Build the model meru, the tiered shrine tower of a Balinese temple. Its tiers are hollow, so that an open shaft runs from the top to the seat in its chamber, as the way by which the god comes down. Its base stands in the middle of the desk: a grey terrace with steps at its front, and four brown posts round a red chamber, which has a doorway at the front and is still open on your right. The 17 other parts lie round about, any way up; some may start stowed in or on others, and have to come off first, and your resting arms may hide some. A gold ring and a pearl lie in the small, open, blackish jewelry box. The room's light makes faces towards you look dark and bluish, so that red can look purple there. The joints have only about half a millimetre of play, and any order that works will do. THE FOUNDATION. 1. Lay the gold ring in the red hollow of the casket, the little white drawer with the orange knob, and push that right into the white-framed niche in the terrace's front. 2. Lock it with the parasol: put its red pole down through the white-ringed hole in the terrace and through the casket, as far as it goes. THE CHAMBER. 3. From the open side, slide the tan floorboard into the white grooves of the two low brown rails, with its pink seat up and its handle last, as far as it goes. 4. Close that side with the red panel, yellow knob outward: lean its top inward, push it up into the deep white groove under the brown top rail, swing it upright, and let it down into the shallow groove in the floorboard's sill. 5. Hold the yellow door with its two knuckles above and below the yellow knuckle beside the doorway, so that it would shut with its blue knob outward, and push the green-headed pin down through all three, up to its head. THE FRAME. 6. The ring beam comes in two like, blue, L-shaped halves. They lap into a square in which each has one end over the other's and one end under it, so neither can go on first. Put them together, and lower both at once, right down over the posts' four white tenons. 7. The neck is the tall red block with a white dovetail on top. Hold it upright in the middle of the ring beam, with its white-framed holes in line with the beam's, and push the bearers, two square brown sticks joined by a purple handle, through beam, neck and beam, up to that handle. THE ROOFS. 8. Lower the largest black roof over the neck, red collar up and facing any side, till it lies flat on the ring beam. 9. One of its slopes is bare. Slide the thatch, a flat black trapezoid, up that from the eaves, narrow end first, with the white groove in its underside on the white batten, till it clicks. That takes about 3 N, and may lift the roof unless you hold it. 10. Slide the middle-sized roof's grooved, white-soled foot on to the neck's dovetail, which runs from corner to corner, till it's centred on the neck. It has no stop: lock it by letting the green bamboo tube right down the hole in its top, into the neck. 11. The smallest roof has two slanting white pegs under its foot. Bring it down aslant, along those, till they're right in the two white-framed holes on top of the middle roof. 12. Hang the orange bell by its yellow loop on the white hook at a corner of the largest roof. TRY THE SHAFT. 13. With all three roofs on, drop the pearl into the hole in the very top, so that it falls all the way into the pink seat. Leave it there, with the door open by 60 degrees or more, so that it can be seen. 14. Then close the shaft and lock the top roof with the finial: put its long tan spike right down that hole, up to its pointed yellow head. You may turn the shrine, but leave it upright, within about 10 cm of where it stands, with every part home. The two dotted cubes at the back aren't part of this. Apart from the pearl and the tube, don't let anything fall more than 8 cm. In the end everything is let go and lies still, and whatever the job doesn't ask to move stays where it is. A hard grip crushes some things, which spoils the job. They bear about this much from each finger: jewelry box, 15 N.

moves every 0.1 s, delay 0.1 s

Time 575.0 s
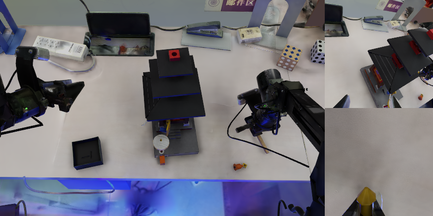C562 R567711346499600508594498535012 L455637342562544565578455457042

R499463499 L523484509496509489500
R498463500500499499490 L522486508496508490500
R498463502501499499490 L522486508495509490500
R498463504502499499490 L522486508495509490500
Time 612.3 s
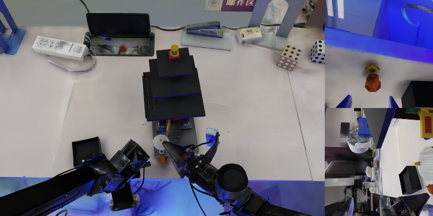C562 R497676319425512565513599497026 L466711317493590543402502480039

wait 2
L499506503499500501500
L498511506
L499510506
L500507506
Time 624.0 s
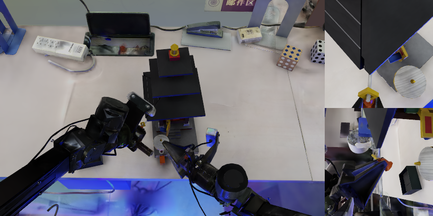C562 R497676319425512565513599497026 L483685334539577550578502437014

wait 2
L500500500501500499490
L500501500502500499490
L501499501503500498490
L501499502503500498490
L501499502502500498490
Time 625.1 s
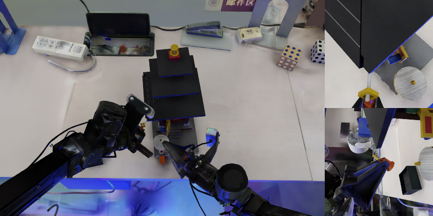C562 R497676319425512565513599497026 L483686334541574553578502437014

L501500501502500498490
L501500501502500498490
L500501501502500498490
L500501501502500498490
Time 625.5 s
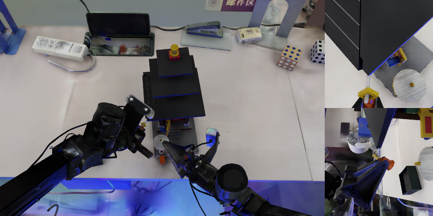C562 R497676319425512565513599497026 L483686334543572554578501437014

L500500502503500498490
L500500501503500498490
L501500501
L501501501502500498490
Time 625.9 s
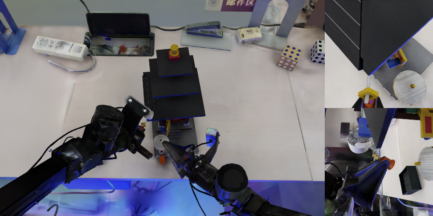C562 R497676319425512565513599497026 L483686335544570556578501437014

hold
L500501501502501498490
L500500501503500498490
L501500501503500498490
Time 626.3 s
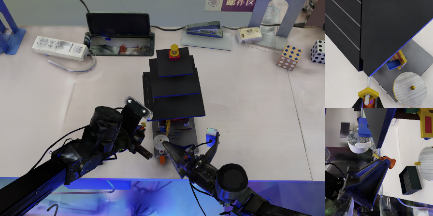C562 R497676319425512565513599497026 L484686335546568557578501437014

hold
L500500501502500499490
L500501500502500499490
L501501500502500498490
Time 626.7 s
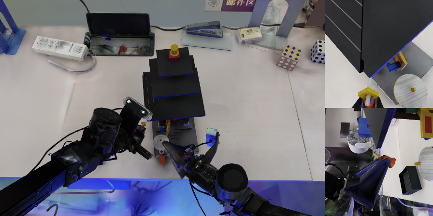C562 R497676319425512565513599497026 L484686335547566559578501437014

hold
L501499501502500499490
L500500500502500499490
hold
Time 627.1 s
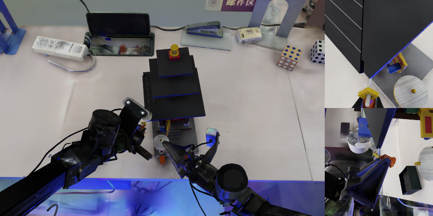C562 R497676319425512565513599497026 L484686335548564560578501437014

L500500501502500498490
hold
hold
L501500500501500499490
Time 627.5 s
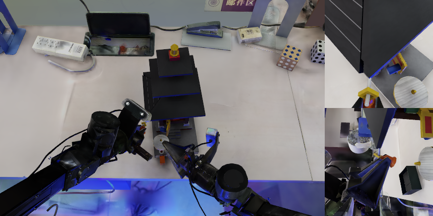C562 R497676319425512565513599497026 L484686336548563561578501437014

L500501500502500498490
hold
L501499501
L500499501502500499490
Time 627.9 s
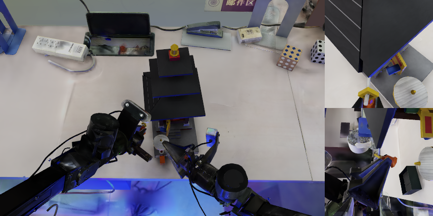C562 R497676319425512565513599497026 L484686335549561562578501437014

L500500501
L500501501502500498490
hold
hold
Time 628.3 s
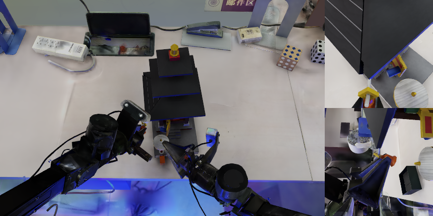C562 R497676319425512565513599497026 L484686336550559563578501437014

L501500500502500499490
hold
L501500500502500499490
hold
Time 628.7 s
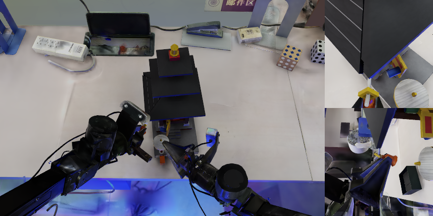C562 R497676319425512565513599497026 L484686336551558564578501437014

L500500501502500498490
hold
hold
L501499500501500498490
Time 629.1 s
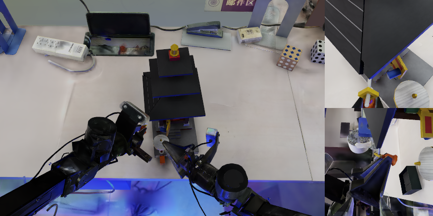C562 R497676319425512565513599497026 L484686336552556565578501437014

hold
L501500500502500499490
L500500501502501499490
L500500501502500499490
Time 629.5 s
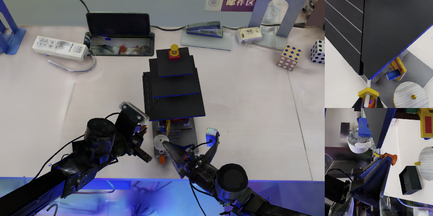C562 R497676319425512565513599497026 L485686336553554566578501437014

hold
L501500500502500499490
hold
hold
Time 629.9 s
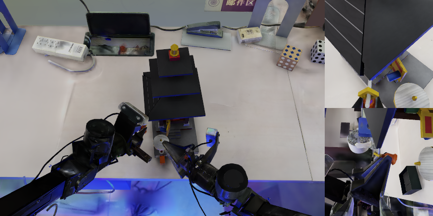C562 R497676319425512565513599497026 L485686336553553566578501437014

hold
hold
hold
L500500500501500499490
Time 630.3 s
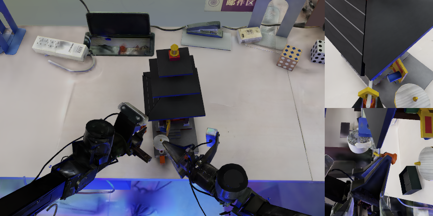C562 R497676319425512565513599497026 L484686337553552567578501437014

L500500501
L500500501501500498490
hold
L501501500501501499490
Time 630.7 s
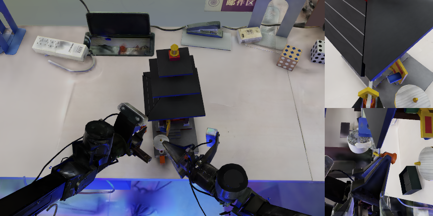C562 R497676319425512565513599497026 L485686337554551567578501437014

L501501500502501499490
hold
L500501500501500499490
L500501501501500499490
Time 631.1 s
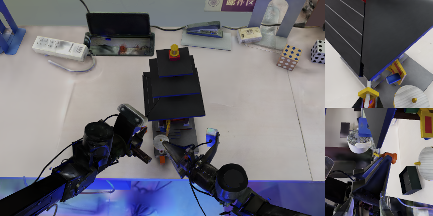C562 R497676319425512565513599497026 L485686337555549568578501437014

L500501500501500499490
L500500500502500498490
L501500500
hold
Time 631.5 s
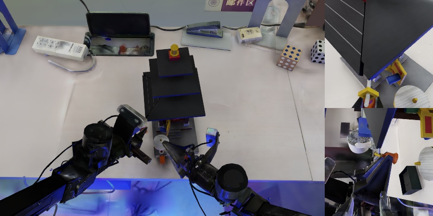C562 R497676319425512565513599497026 L485686337555547569577501437014

hold
L500500500501500499490
hold
L500500501502500499490
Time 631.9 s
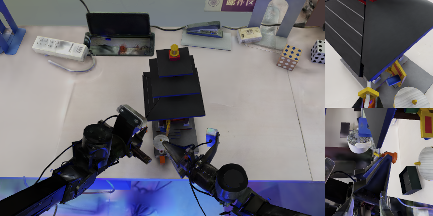C562 R497676319425512565513599497026 L485686337556546569577501437014

L500500501
L500500501501500499490
L500500500
L500501500501500499490
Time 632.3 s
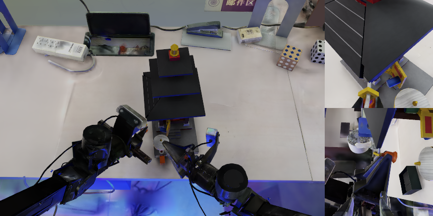C562 R497676319425512565513599497026 L485686337556545570577501437014

L501501500502500498490
hold
hold
hold
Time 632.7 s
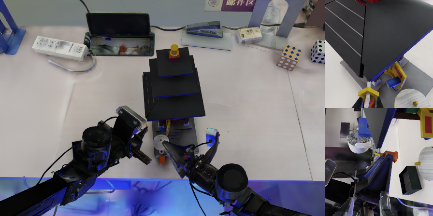C562 R497676319425512565513599497026 L485686337557543570578501437014

L500500500501500499490
hold
L500500501502500499490
hold
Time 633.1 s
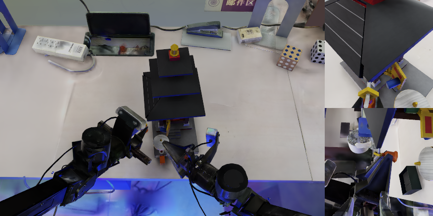C562 R497676319425512565513599497026 L485686337557541571578501437014

L500500500501500499490
hold
L500500500501500499490
L500500501502500498490
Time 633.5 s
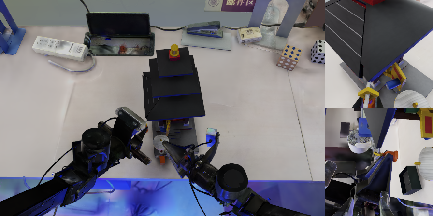C562 R497676319425512565513599497026 L485686337558540571577501437014

hold
hold
L501499500501500499490
hold
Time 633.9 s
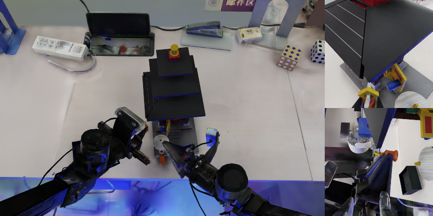C562 R497676319425512565513599497026 L485686337558539572578501437014

L500500500502500499490
hold
L501500500
L501500501502500499490
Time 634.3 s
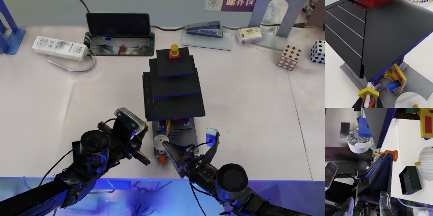C562 R497676319425512565513599497026 L485686337558537572578501437014

hold
hold
L500500500501500499490
L500500500501500498490
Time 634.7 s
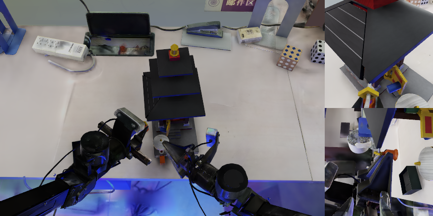C562 R497676319425512565513599497026 L486686338559535573578501437014

hold
L501500500501500499490
L501500500502500499490
hold
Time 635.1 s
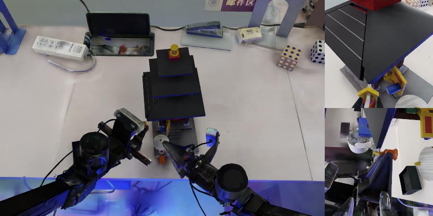C562 R497676319425512565513599497026 L486686338559534573578501437014

hold
L500500501501500499490
hold
L500500500501500498490
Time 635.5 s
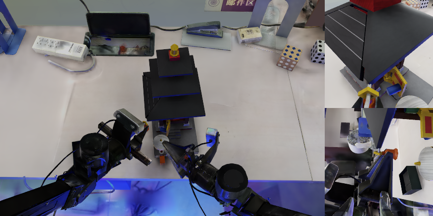C562 R497676319425512565513599497026 L486686338559533574578501437014

hold
hold
hold
hold
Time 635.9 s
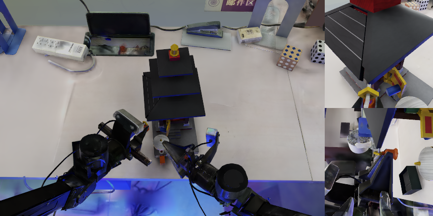C562 R497676319425512565513599497026 L486686338560531574578500437014

hold
L500501500501500500518
L500501500501500500518
L500500500500500500514
hold
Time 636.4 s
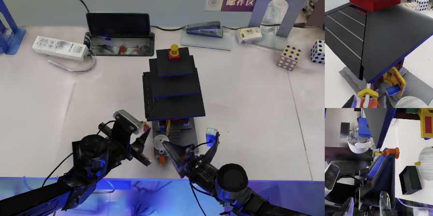C562 R497676319425512565513599497026 L486686338560531574578500437031

hold
hold
hold
hold
hold
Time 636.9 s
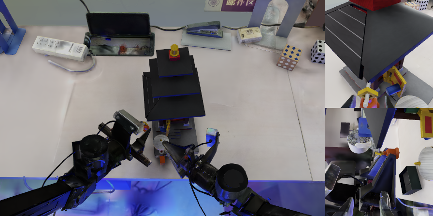C562 R497676319425512565513599497026 L486687338560531574578500437031

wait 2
R507493493 L494497494
R514486486 L489494487
R519490478 L483490480
R521501473 L480488475
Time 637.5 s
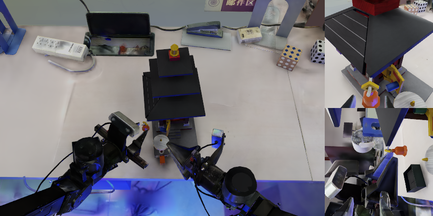C562 R502670314424510564511599498026 L482683333560530574578500437031

R516506480 L484492481
R511507487 L485498481
R508508490 L484501480498500502500
R507507491 L485499481
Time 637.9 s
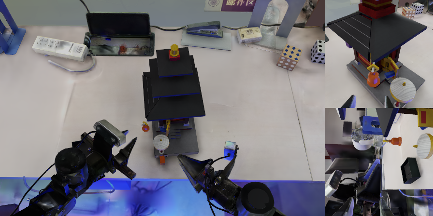C562 R507672308424511564512599498026 L476678326560529574578500437031

R506505493 L488501485
R504505495 L492503490
R502504498 L494505491
R501504499 L494506491
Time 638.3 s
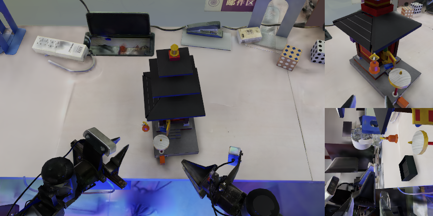C562 R508672306424511564513599498026 L472677321560530574578500437031

R500503500 L494506492
R500503500 L495506494
R500503500 L495506494
R500502500 L495506494
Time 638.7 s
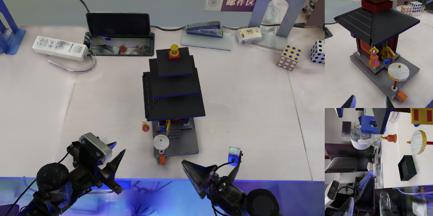C562 R508672306424512564513599497026 L470678318560530574578500437031

L495505493
L497505496
L499505498
L499504500
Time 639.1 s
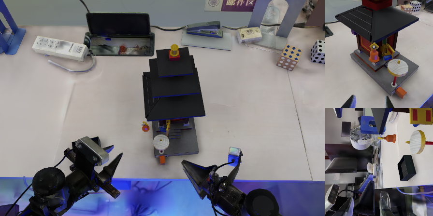C562 R508673306424512564513599497026 L469678317560530574578500437031

L500504500
L500503500
L500503500
L500502499
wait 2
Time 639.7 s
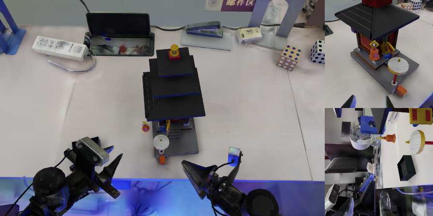C562 R508673306424512564513599497026 L469679317560531574578500437031

hold
hold
hold
hold
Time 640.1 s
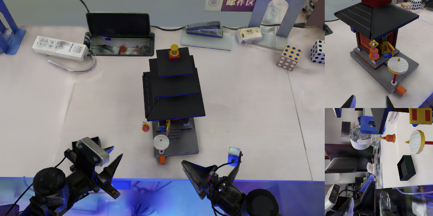C562 R508673306424512564513599497026 L469679317560531574578500437031

hold
hold
hold
hold
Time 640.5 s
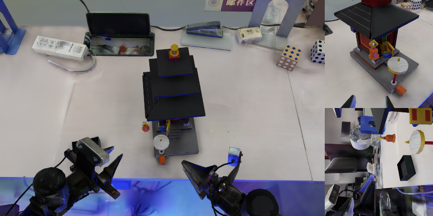C562 R508673306424512564513599497026 L469679317560531574578500437031

hold
hold
hold
hold
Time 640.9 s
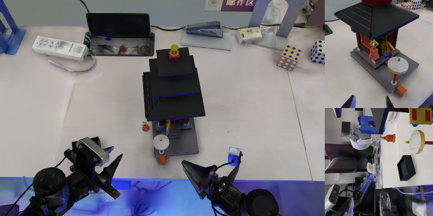C562 R508673306424512564513599497026 L469679317560531574578500437031

done
